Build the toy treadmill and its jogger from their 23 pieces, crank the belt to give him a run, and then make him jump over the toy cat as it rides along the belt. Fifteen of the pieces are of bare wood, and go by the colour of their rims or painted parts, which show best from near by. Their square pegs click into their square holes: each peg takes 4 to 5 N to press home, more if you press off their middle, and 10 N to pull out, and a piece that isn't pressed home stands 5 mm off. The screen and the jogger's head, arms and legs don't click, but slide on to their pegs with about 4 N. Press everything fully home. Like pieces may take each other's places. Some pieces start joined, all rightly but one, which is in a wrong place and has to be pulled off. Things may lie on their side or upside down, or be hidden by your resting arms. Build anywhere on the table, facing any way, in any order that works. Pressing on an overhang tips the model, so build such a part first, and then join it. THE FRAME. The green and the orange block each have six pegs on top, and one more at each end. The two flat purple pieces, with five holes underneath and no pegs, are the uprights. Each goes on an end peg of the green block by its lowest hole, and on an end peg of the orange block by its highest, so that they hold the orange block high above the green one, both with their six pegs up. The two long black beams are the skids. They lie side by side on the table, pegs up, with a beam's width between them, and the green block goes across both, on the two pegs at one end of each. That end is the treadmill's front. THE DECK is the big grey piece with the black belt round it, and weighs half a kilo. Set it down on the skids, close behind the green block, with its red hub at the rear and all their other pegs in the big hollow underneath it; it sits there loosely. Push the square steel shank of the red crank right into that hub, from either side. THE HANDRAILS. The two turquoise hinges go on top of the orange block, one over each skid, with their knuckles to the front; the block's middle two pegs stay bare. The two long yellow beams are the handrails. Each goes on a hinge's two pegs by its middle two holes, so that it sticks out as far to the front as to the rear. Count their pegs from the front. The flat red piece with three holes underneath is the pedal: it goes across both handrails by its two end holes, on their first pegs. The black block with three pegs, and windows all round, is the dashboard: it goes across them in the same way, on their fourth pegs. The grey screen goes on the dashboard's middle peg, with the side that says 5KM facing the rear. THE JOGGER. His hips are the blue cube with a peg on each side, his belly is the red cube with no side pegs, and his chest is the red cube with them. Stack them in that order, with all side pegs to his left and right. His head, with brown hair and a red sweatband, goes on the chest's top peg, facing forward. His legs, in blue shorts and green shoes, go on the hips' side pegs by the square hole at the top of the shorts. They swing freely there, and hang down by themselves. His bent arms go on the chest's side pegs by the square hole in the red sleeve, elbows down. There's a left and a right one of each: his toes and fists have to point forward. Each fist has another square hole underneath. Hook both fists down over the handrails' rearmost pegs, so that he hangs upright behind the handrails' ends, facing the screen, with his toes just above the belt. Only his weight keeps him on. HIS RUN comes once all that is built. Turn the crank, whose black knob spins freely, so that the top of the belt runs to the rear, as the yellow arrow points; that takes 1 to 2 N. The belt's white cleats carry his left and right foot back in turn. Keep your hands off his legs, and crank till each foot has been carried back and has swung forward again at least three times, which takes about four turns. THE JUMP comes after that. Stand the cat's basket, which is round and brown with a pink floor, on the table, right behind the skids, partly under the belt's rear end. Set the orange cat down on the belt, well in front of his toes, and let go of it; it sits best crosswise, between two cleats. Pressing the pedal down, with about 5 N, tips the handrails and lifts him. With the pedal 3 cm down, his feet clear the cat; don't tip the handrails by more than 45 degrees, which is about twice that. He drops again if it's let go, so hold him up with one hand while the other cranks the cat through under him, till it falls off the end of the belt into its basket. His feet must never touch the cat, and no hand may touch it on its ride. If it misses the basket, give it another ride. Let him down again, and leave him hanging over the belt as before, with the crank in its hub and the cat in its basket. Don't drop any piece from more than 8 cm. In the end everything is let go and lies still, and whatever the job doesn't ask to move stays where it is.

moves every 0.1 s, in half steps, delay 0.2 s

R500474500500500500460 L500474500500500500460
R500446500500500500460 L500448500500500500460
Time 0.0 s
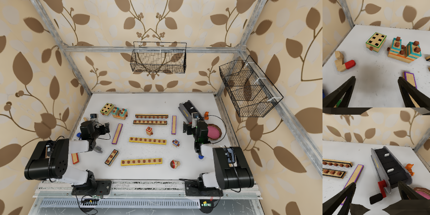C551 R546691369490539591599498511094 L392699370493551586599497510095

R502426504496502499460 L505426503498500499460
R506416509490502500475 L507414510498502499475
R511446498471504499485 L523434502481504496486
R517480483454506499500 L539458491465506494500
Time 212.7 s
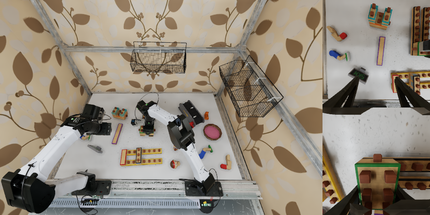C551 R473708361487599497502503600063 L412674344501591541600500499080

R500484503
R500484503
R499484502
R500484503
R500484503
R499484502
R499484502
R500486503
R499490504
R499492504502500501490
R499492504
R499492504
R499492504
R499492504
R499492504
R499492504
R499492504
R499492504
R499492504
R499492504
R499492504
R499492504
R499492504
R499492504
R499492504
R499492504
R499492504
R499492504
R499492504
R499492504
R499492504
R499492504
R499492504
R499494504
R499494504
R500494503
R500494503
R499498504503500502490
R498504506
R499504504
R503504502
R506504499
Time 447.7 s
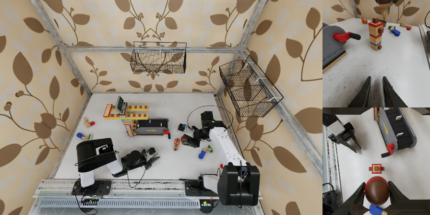C551 R529683331442580515528502596050 L492709319582540541544501410028

R478480504508498513490 L507480505504498491500
R478480504508498513490 L507480505503498492500
R479480505508498513490 L507482505503498492500
R478480504508498513490 L506484502503500492500
R478480504508498513490 L506484502503500492500
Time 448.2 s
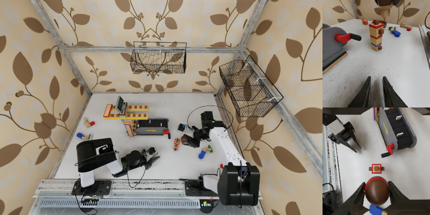C551 R529683331442580515528502596050 L492708319582539541544501410028

R478480504508498513490 L506484502502500494500
R479480502508498513490 L506488502502500494500
R479480502508498513490 L504488501
R482482502506498512490 L504488501
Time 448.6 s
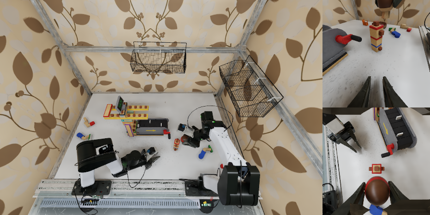C551 R529683331442580516528502596050 L492708319583538541545501410028

R483486503506498509490 L504488501
R486488502504498508490 L504488501
R486488502504498508490 L504488501
R486488502504498508490 L504490501
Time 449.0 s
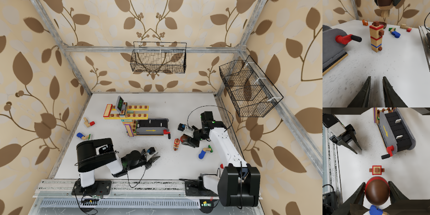C551 R528682331441579516528501596050 L492708319583538541545501410028

R486488502504498508490 L504490501
R486488502504498508490 L504492501
R488488504504498508490 L504492501
R478488507504498508490 L504492501
R470490508505498506490 L504492501
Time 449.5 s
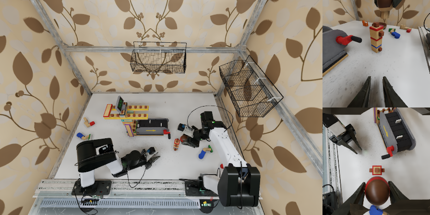C551 R528682331440579516527501596050 L493707319583537542545501410028

R466490510505500506490 L504492501
R471492514504502505490 L504492501
R476492513504502505490 L503494500
R479494512 L503494500
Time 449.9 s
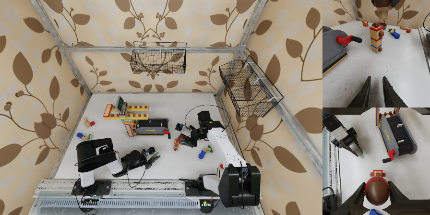C551 R524681332439578515526501597050 L493707319583537542545501410028

R481494513
R480496515
R484498513
R491498513
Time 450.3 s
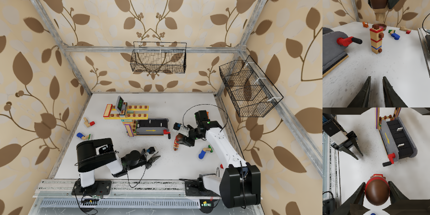C551 R521681332438577516525501597050 L493706319583536542545500411028

R496500512
R499500509
R499500509
R499500509
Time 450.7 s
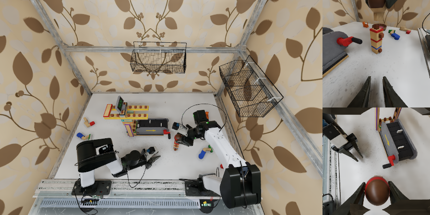C551 R520681333438576516526501597050 L493706319583536542545500411028

R499500509
R499500509
R499500509
R500500507
R501500506
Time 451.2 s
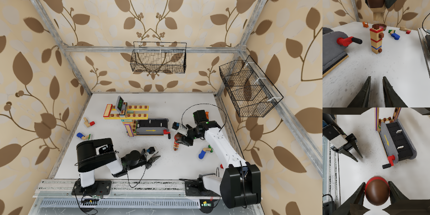C551 R519681333438576516526501597050 L493706319583536542545500411028

hold
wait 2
R500506503
R499512502
R500516500
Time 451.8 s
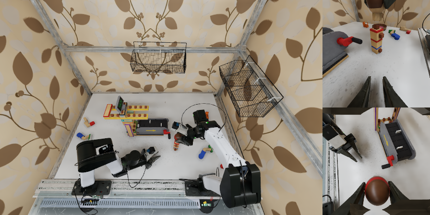C551 R519681334438576517526500596050 L493706319583536542545500411028

R501514498
R501508498
R500504500
R501504498
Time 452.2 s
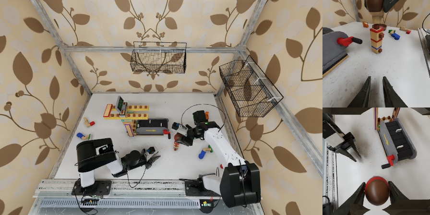C551 R519682334438576517526500596050 L493706319583536542545500411028

R501504498
R500504497
R500504497
R500504497
R500504497
R501506496
R501504498
R501504498
hold
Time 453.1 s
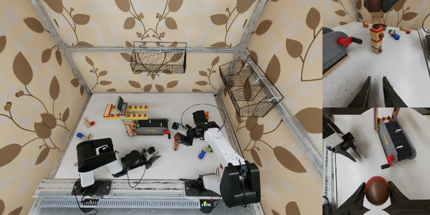C551 R519682334438576517527500596050 L493706319583536542545500411028

hold
R501504498
R501508498503500500490
R501508498
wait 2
R500496500
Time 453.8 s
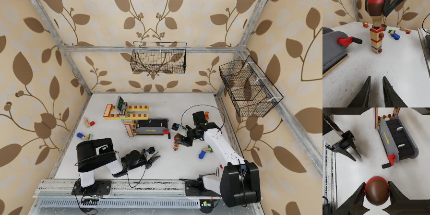C551 R519684334438577517527500596050 L493706319583536542545500411028

hold
hold
hold
hold
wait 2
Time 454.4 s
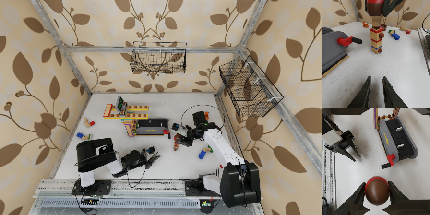C551 R519684334438576518527499596050 L493706319583536542545500411028

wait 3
R500502500
R500506500
R500506500
hold
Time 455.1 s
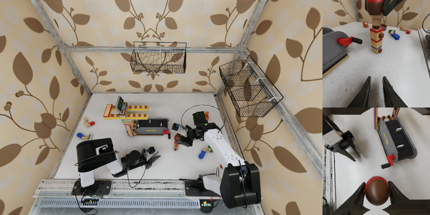C551 R520684334438576518527499596050 L493706319583536542545500411028

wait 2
R505514493495500497490
R512526486490502493490
R517538480485502490490
R520548475482502484490
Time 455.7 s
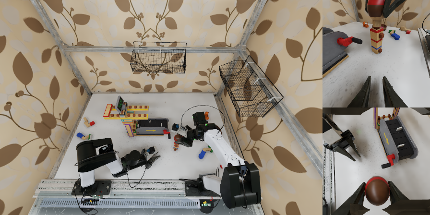C551 R520684334438576518527499596050 L493706319583536542545500411028

R528562468477504481490
R531572463473504479490
R532572462473504479490
R530560465475504480490
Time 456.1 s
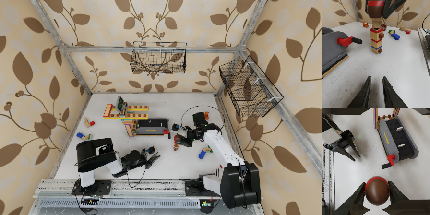C551 R520686334438576518527499596050 L493706319583536542545500411028

R530560465475504480490
R530560465475504480490
R530560465475504480490
R520538480484502488490
R507516493493500495490
R507518493493500495490
R509518491493500495490
R510520493492502494490
R510520493492502494490
R511520491492500494490
R511520491492500494490
R511520491492502494490
R509520491492500494490
R510520490492500494490
R511520491492502494490
R511520491492502494490
R511520491492502494490
R511520491492500494490
R511520491492500494490
R509520491492500494490
R507520490492500494490
R509520491492500494490
R509520491492500494490
R510520493492502494490
R509520491492500494490
R510520493492500494490
R509520491492500494490
R505510496497500498490
R500500500500500500490
R503500500500500500518
R503500500500500500518
R503500500500500500515
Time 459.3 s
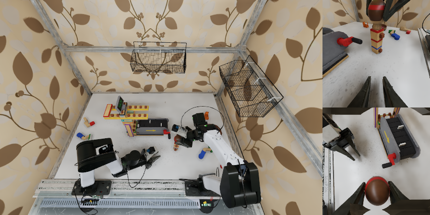C551 R520686334438576518527499596051 L493706319583536542545500411028

hold
hold
hold
hold
hold
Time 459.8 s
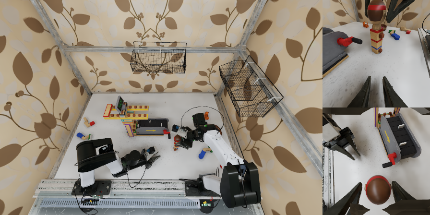C551 R520686333438577518526499596067 L493706319583536542545500411028

hold
hold
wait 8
R516478499500500500513 L499480502
R532458496500500500513 L498458503499498502500
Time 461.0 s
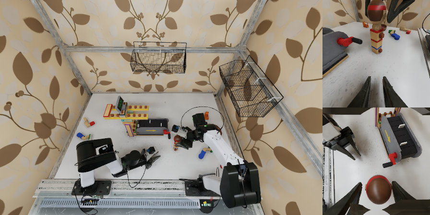C551 R520687333438577518526499597067 L493706319583536542545500411028

R547438492500500500507 L469458527493486503500
R550430482 L439480548486474510500
R529454456482504494500 L389516570474456519500
R507480439467510488500 L352538576465444524500
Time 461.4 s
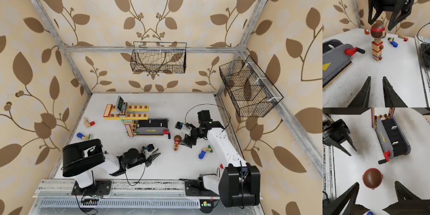C551 R527678335440577522529496596079 L492694323584529546549499413028

R494502419452522478500 L329548565461438524500
R498510413447534467500 L321552554461436521500
R510510414449548458500 L315566533458434521500
R522510417453558452500 L311574520454432519500
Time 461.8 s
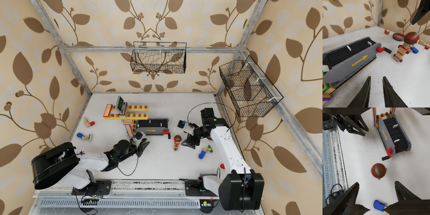C551 R526674327446583513534508594079 L469690338565537566574491433028

R536508425463566449500 L311576507454428516525
R547506430469572446500 L308578501451424514525
R555506443482576446500 L314576493450422511513
R559506456491578444500 L317572485450420508500
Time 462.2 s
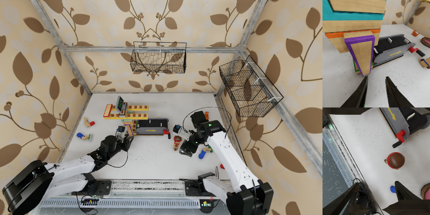C551 R527674314466594506556515582079 L441693345536548580593485467052

R558510477501580447478 L326560482452418505500
R557512492511580447478 L336542486456418500500
R551514512523580450488 L343520496462416498500
R544518524534578453500 L348512500463416496500
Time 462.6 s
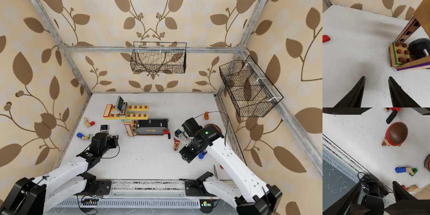C551 R531674307488599508577504564064 L416698346505562579598483507053

R535528537543576457500 L347514497463416496500
R525534545551572460500 L345516493465416494500
R508536555562568468500 L339520481467414494500
R495536563572562475500 L339522471469414492500
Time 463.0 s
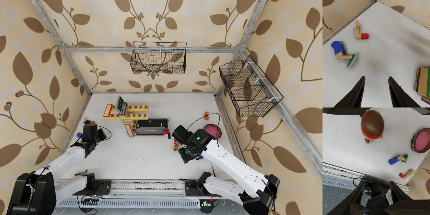C551 R534678308515597521592478533058 L388696351471572563581484556053

R479540564582554485500 L371544474475436494500
R473542562589548492500 L407564483478458497500
R465542556595538501500 L454560485482480497500
R460540553598530511500 L480536490488492499500
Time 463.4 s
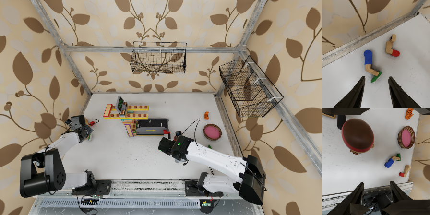C551 R530687313534585541592461504058 L365700350454579541554488583053

R457532543600520522500 L490508497
R456526537598512531500 L492506497
R456518530595504538500 L492506494
R458512524592498543500 L493508493494496501500
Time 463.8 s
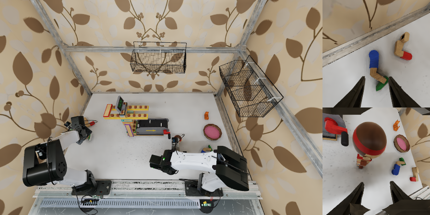C551 R525696316538568563592464484058 L363703350454580538552490585053

R467504526580496540500 L494508491494496501500
R476498530568494536500 L494508491494496501500
R489492543550496526500 L493508490494496501500
R497492552537496514500 L493510490494496501500
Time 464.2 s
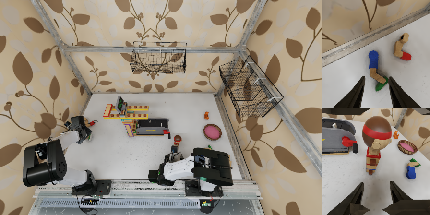C551 R520702318529546584596489474058 L363703350454580538552490585053

R499488543527496507500 L493510490494496501500
R496480529522496501500 L494510488493496500500
R494476515521494498500 L494510488493496500500
R500476510519494494500 L494510488493496500500
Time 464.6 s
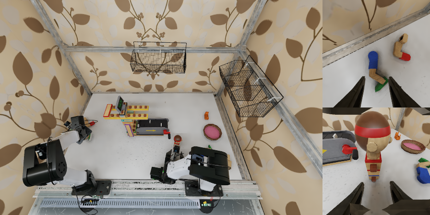C551 R519704323525542587596499472058 L363703351453580539552489585053

R504478508517496493500 L494510488493496500500
R507478507516496492500 L494510488493496500500
R510480507516498492500 L494512488493496500500
R510480507516498492500 L496510488493498500500
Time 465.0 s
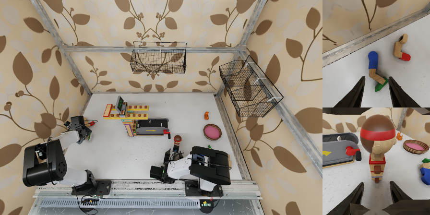C551 R518704324524541588596500473058 L363703351453580539552489585053

R510478507517498493500 L498510489493498500500
R510478507517498493500 L500510490493498500500
R510480507515498493500 L500510490493498500500
R510480507515498493500 L500510490493498500500
R510480507515498493500 L500510490493498500500
R510480507515498493500 L500510490493500500500
R511480505515498493500 L500510493493500500500
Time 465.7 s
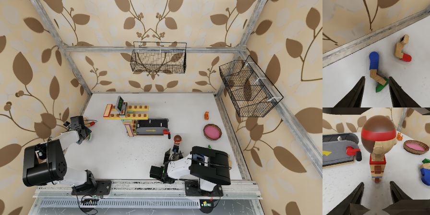C551 R518704324524541588596500474058 L362703350453580538551490585053

R511480505515498493500 L499508494
R511480505515498493500 L501506496
R511480505515498493500 L501504496
R511480505515498493500 L501504496
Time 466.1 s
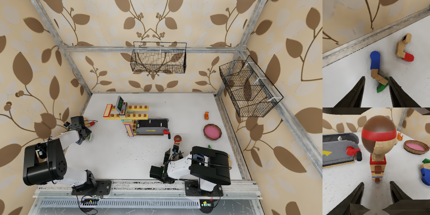C551 R518704324524541588597500474058 L362704350453580536551491586053

R511480505515498493500 L501502496
R511480505515498493500 L500502497
R511480505515498493500
R511482505515498493500
R507486505512498494500 L501504496
R503490502508498496500 L501504496
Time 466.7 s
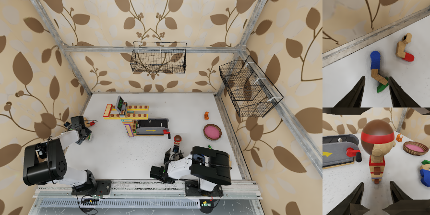C551 R519703324524538590597500474058 L362704350453580536551491586053

R500492503507500497500 L501504496
R502494501 L501504496
R502494501 L501504496
R500496500 L500504497
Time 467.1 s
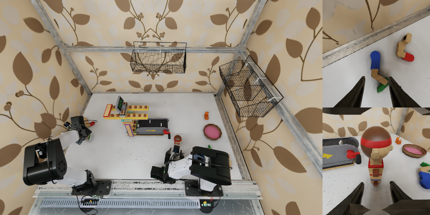C551 R519702325524535590597499474058 L362704350453580536551491586053

L500504497
R501504516 L492518501
R502508528503498500500 L484528506
R501510530 L480530508
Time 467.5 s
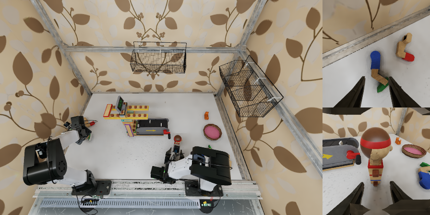C551 R519702325524535591597500475058 L362704350453581535550492586053

R497506532 L482524514
R486504530504498505500 L487516518504504501500
R490504527 L492516519504504501500
R493504524 L493514517504504501500
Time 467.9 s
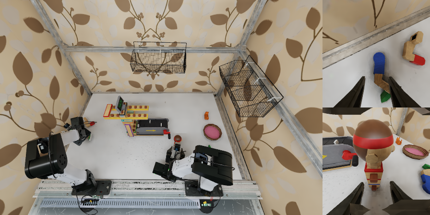C551 R521704328524535590597498474058 L359709349452582532549494587053

R494504523 L493512517506504499500
R495506521 L492512519506504499500
R492508521 L492512519506504499500
R491508516 L496510517506506499500
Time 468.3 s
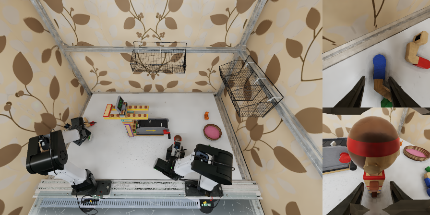C551 R522704332525533591596498474058 L357712350452581532549495587053

R490508510 L498502516506506499500
R491510506 L500498514506506499500
R493510503496498502460 L504498512506504499460
R496512502497498500460 L502500511506504499460
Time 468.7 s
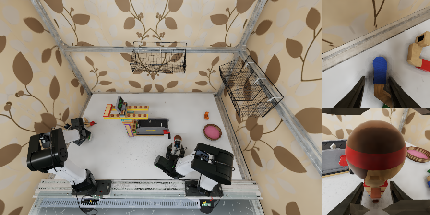C551 R521704334524533591597500474058 L357713351452581533549494587053

R496512502497498500469 L502500511504504498473
R497512500497498500478 L503500510504504498482
R497512500496498502478 L503500510504504498482
R497512500496500502478 L503500510504504498482
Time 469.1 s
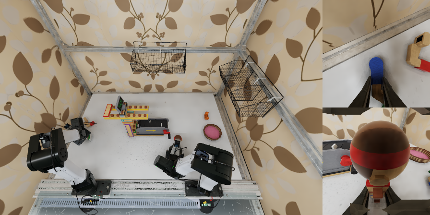C551 R521704334524533591597499475031 L356713351452581533549494587026

R497512500 L503500510
R497512500 L503500510
R497512500 L501500508
R497512500 L501500506
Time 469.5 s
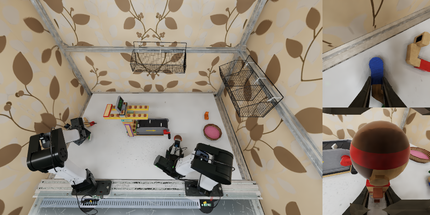C551 R521704334524532592597499475031 L357713352452581534550493586026

R497512500
R497510500
R497510500
R497510500
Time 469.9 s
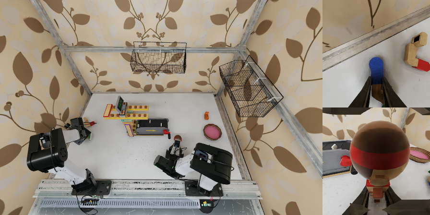C551 R521704334524532592597500474031 L357713352453581535550492586026

R497510500 L500474500
R497510500 L500448500
R497510500 L501418498
R497510500 L504394498
R497510500 L531412480
R497510500 L558444460492500494490
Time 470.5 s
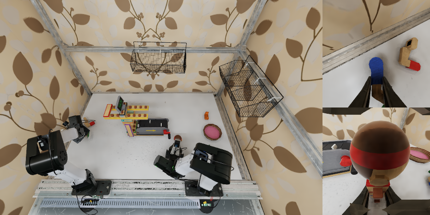C551 R521704334525532592597500474031 L356703355452579538551490586026

R497510500 L599474423486502492490
R497510500 L622484401484500491490
R497510500 L628498382486498492490
R497510500 L619512378485494494490
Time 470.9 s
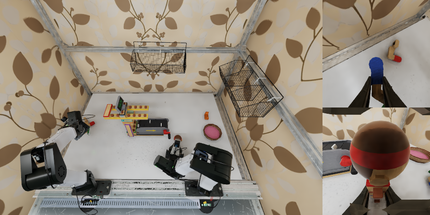C551 R521704334525532592597500474031 L369693351456580541555488583026

R497510500 L598534398484492498490
R497510500 L581544418486490502490
R497510500 L575558446491490506490
R497510500 L577566464496492509490
